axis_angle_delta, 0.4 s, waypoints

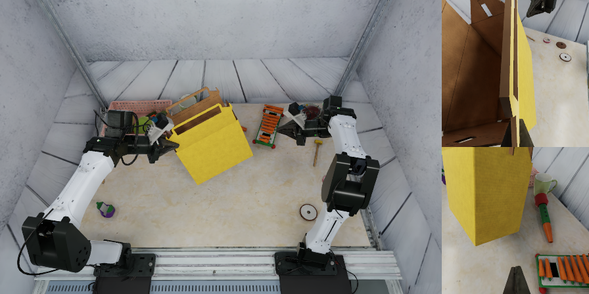R 410 -238 225, 28 86 -43, 95 -31 0, 0. L 317 122 275, 30 -82 -48, -92 -39 8, 2. Camera -140 -36 950, 55 1 -83, 0 -100 -2

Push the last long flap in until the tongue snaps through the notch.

right position: -0.1 0.1 0.0
left position: -0.6 -1.2 -2.1; rotation: 0.54 -0.65 -0.54 21.6; gripper: 0.0
